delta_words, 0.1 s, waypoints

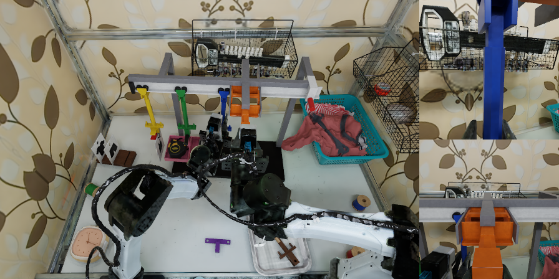R 77 469 394, 9 -14 99, 100 0 -9, 22. L 29 592 569, 28 -30 91, 96 1 -29, 21. Camera 881, -2 78 62, 100 2 0

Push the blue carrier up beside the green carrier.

R right 1 away 1 tipaway 0 open 20 L down 1 tipaway 0 close 1
